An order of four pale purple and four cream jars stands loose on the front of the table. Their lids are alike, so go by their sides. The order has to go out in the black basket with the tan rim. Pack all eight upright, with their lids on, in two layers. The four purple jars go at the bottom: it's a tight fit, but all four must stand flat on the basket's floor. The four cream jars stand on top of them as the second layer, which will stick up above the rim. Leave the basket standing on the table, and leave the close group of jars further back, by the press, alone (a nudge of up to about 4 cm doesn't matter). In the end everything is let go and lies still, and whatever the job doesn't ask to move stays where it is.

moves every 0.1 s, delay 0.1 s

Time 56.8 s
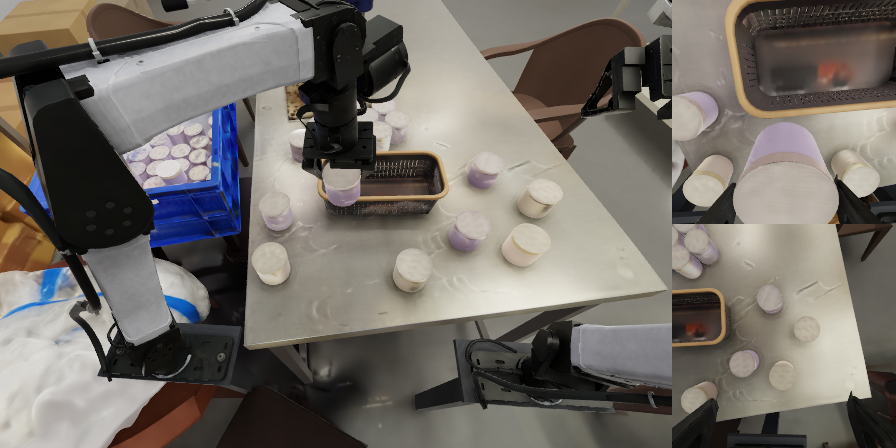C556 R593566330502588548600501494092 L502601336506598517600495494066

L505510536500491504490
L506512540500491505490
L503516532499492506490
L499522522498495506490
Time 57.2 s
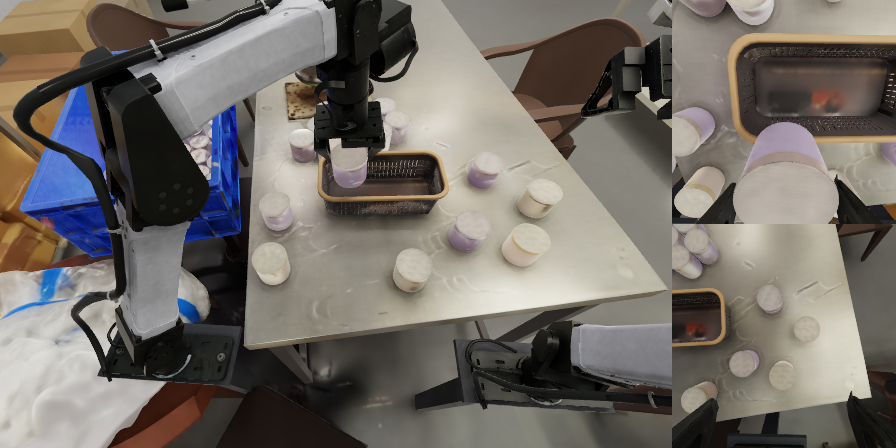C556 R593566330502588548600501494092 L505600346504598517600496502066

L495525514498497505490
L492527510497498505490
L491528507496498506490
L491531505495499507490
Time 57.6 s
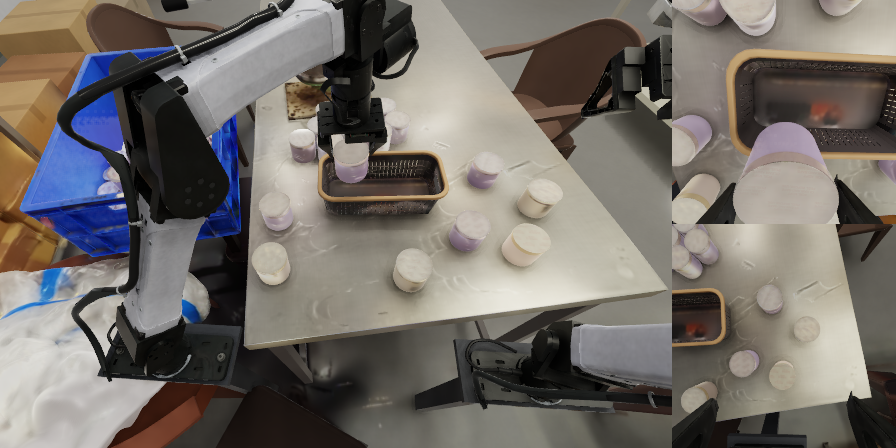C556 R593566330502588548600501494092 L506602350503598517600496505066

L491533503494499507490
L491534503494500507490
L491534503493500507490
L492532503494500506490
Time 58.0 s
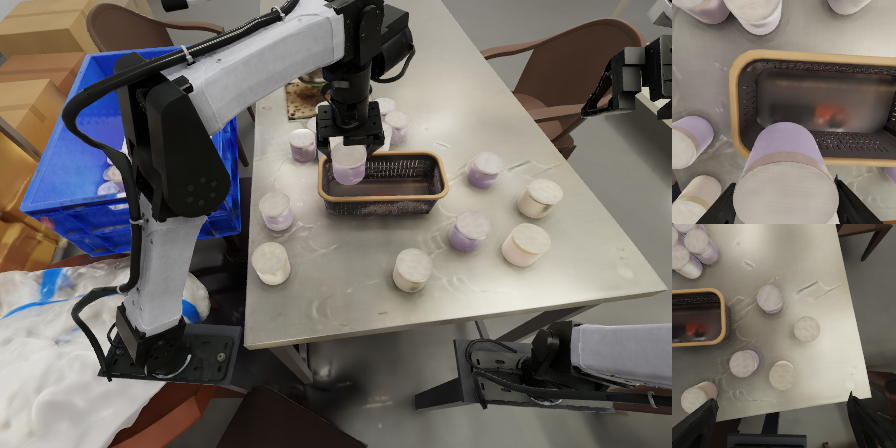C556 R593566330502588548600501494092 L505605351501599516600498507066

L493530502494500506490
L494526500495500505490
L495525500495501505490
L494524500495501505490
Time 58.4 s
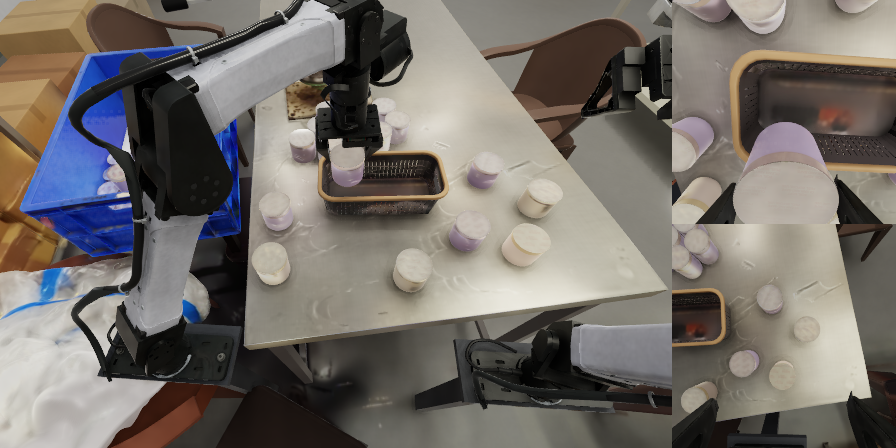C556 R593566330502588548600501494092 L504606351500599515600499507066

L495524500495501505490
L495521500496501504490
L497513500497501503490
L498504500
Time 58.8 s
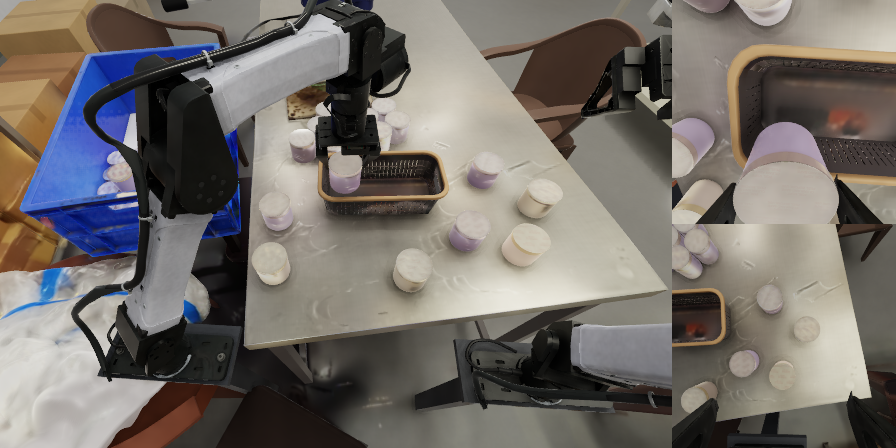C556 R593566330502588548600501494092 L503612351497599511600503507066

hold
L500498501
L501497501
L501497501
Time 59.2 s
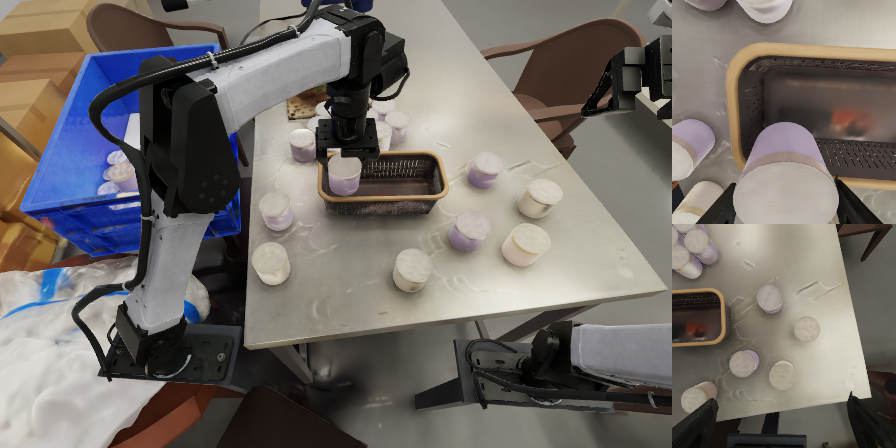C556 R593566330502588548600501494092 L503613351496599510600504506066

L501497501
L502497501
L502497502
L501497501
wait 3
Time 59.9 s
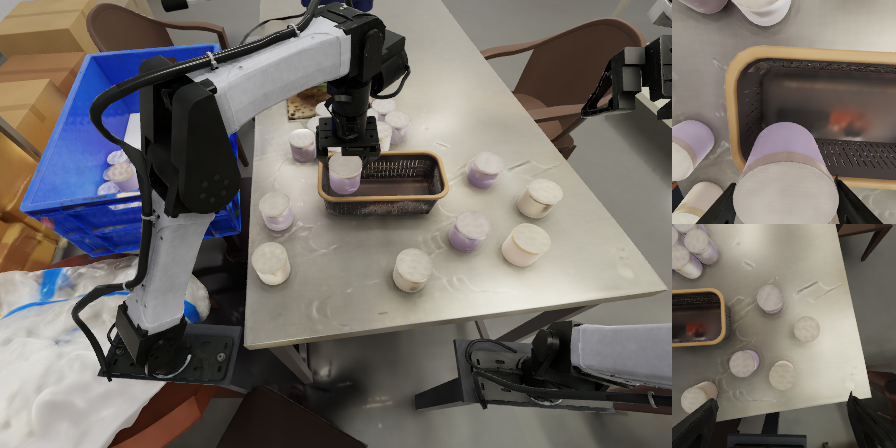C556 R593566330502588548600501494092 L503612352496599511600503506066

L498507503
L495514505498501500490
L494514503
L494512500497501502490
L497510497497501502490
L499510496498501502490
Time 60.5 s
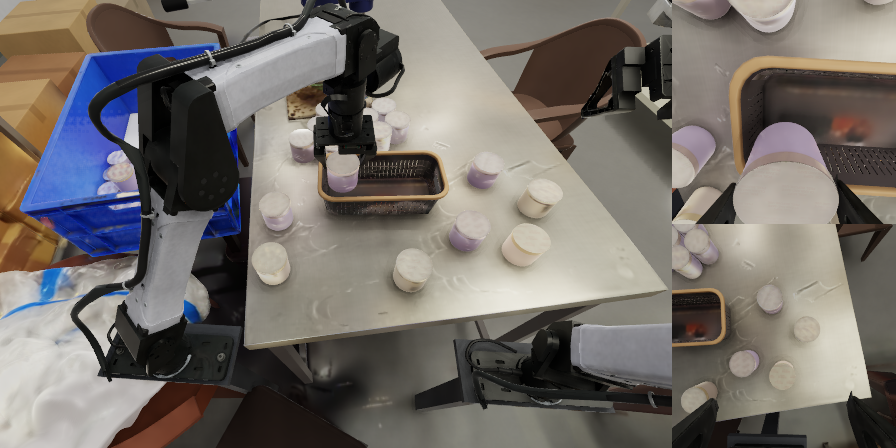C556 R593566330502588548600501494092 L502613354497599511600502506066

L499509497
L499509497
L499516497
L499523497
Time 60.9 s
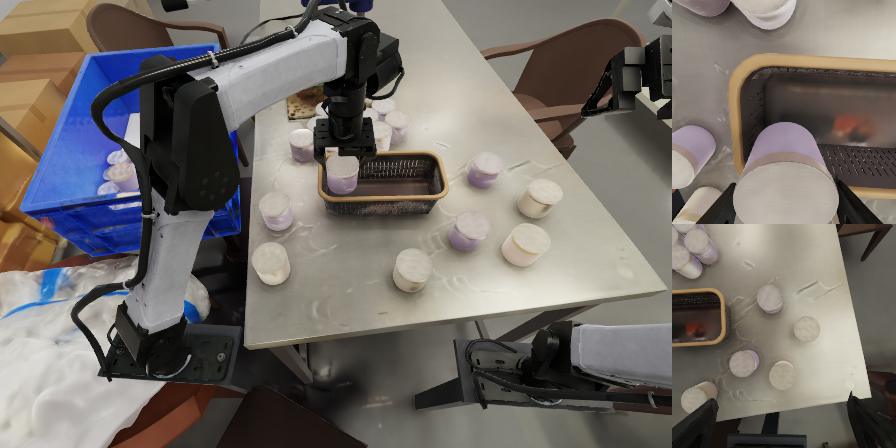C556 R593566330502588548600501494092 L502615353497599510600503506066

L498526496
L498523496
L498511496
L499507497
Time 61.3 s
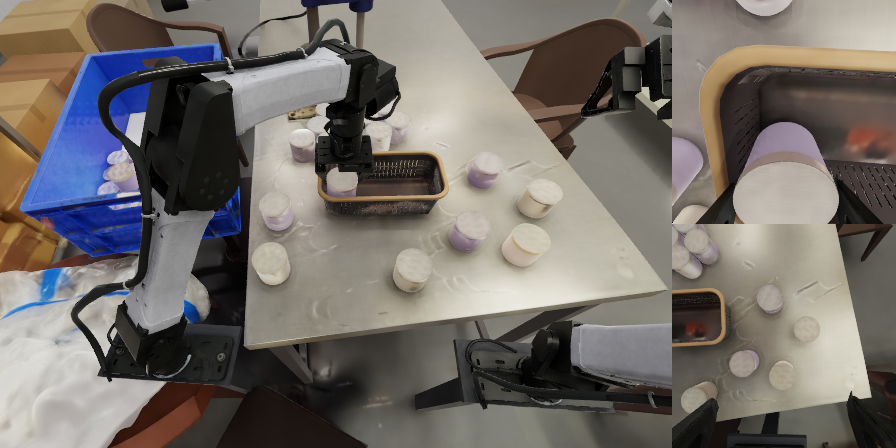C556 R593566330502588548600501494092 L501625353495600508600505506066

L500506498
L500506498
L499504497
L499502498
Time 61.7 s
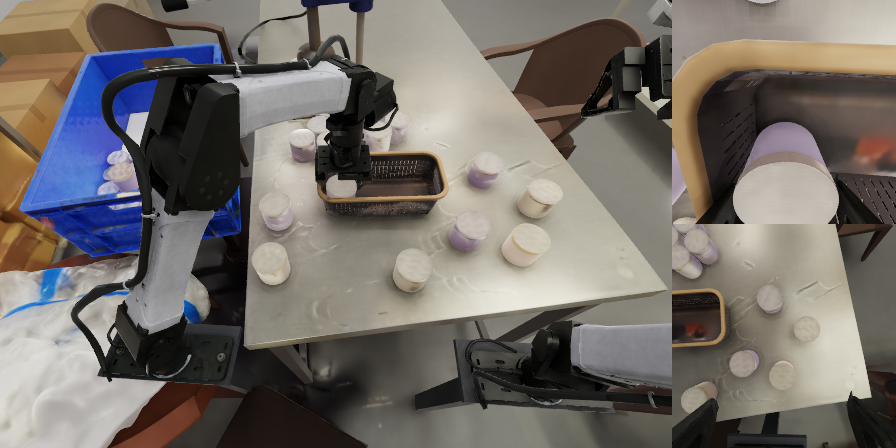C556 R593566330502588548600501494092 L501630352495600508600505506066

L499503497
L499504497
L499506497
L499509497
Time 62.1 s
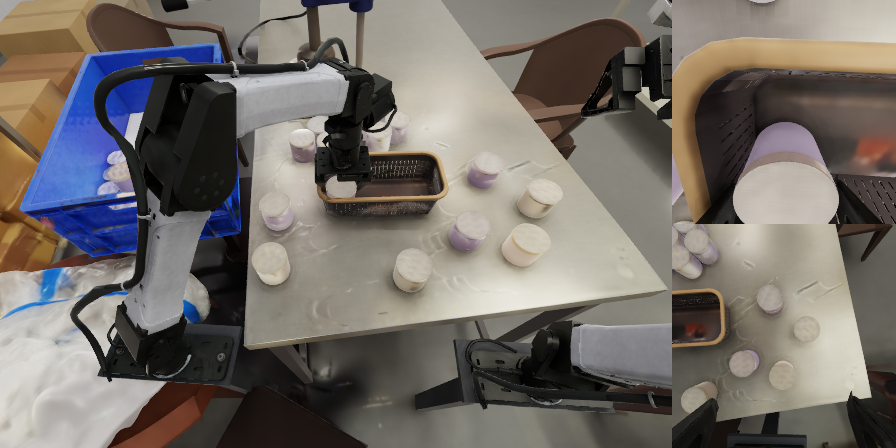C556 R593566330502588548600501494092 L501630352496600509600504506066

L499510497
L498510497
L498510496
L498509496
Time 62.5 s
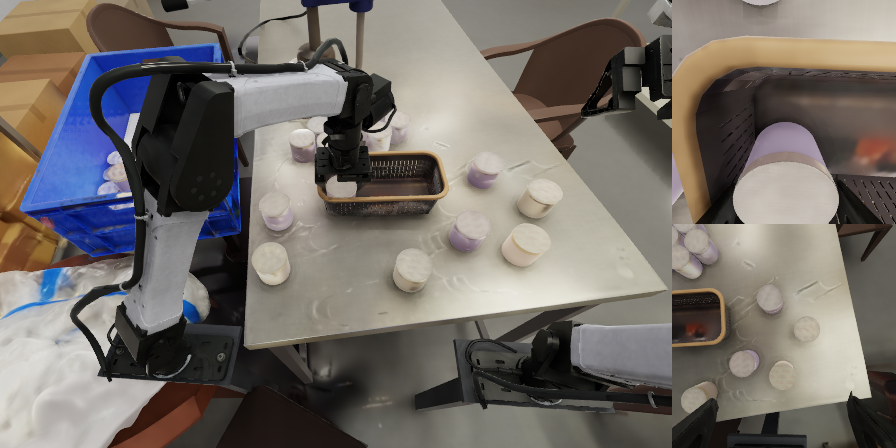C556 R593566330502588548600501494092 L501630352497599510600503506066

L498509496
L498509497
L498509497
L498509497
L498509497
R496506500499499500500 L499500498500500500514
R492512501498498500500 L501491499501500498507
R486523501496497500500 L501481499503500497500
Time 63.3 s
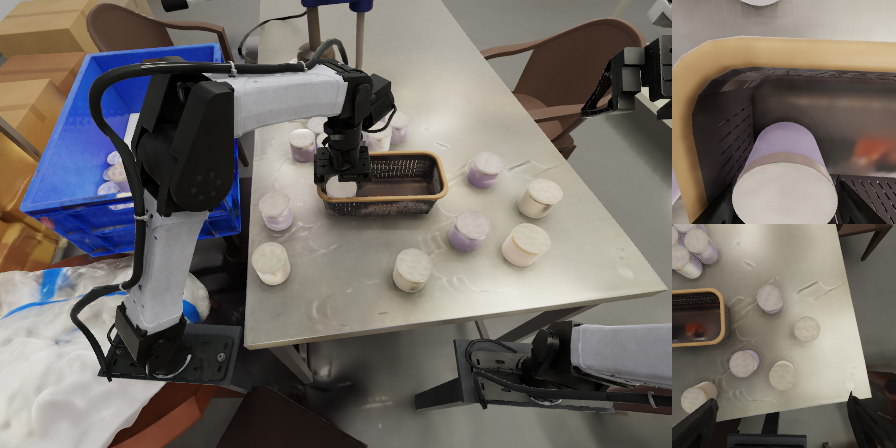C556 R592568330501588547600502495092 L501630353497599510600502506075

R482528500495496500500 L500471499505500495500
R480532498494496500500 L500459499507500493500
R479534498494497500500 L500449498509500492500
R479536498493497499500 L496444497509503494508
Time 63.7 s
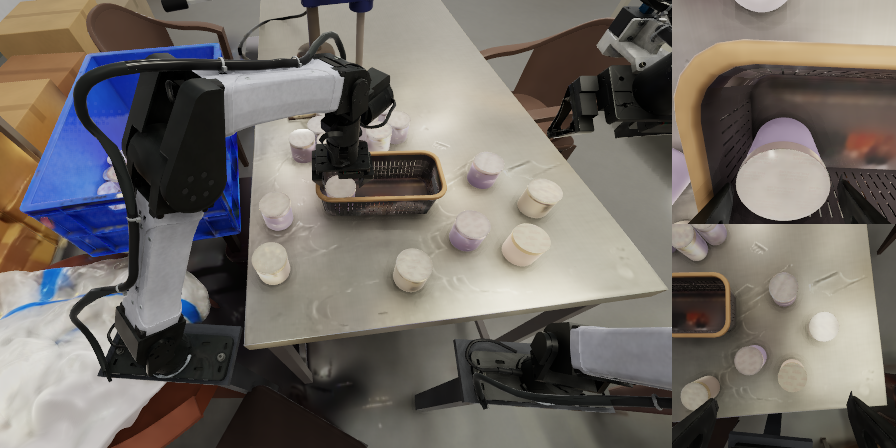C556 R586577331497591542600503501092 L501625353500599513600499506073

R479536498493497499500 L490446495507506497508
R487524498495499499500 L492461497506505498500
R488524498496499499500 L483468498509508498511
R487527500496498499500 L471472496511511499511
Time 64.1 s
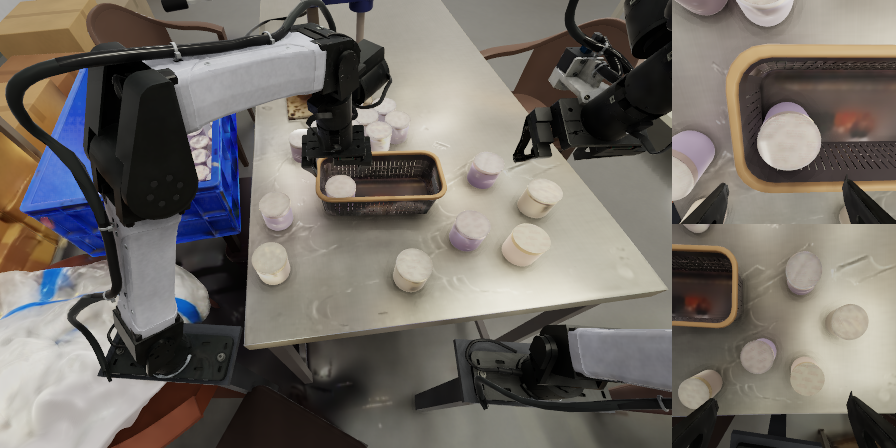C556 R579587331495593536600503506092 L499615351504599517600496501083

R487527498495498499500 L467475494510511501505
R487528498494498499500 L463479494511512502500
R486531500493497498500 L461486492511514502500
R487530499493498498500 L463489492509512503500
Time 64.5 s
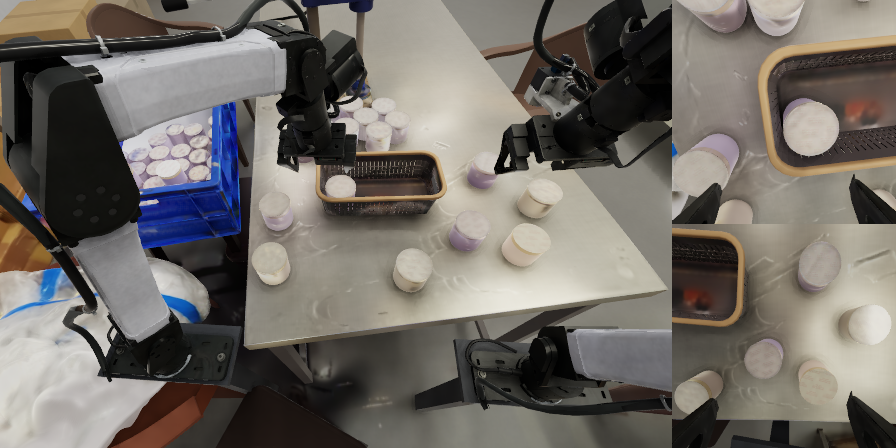C556 R574594331494594532599503510092 L490611348507597524599495490091

R488532499493498498500 L463490492510513503500
R488532499494498498500 L462493492512514502500
R490530498494498499500 L464495491510513502500
R491530497493498498500 L469500492510513502500
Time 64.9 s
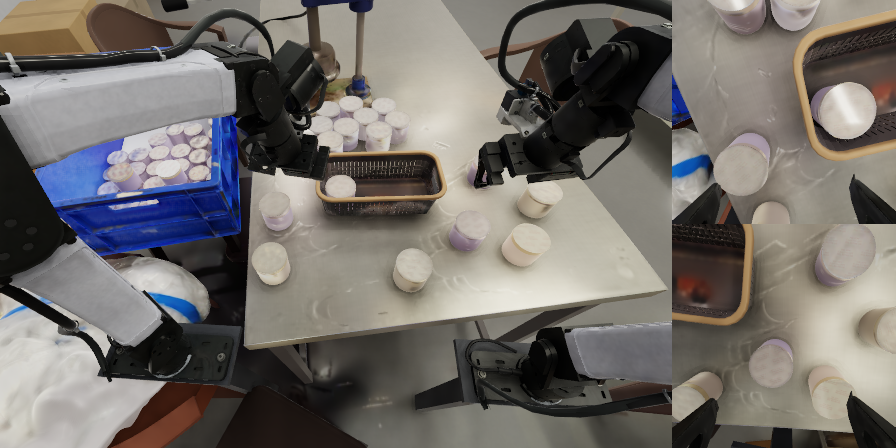C556 R570604332493596527599503513092 L478611345510595531597497477091

R492529498494498498500 L476507494509513502500
R492528498494497498500 L478512492507512502500
R495525494494498498500 L484511493503508502500
R498521493495499497500 L490508494500505501500
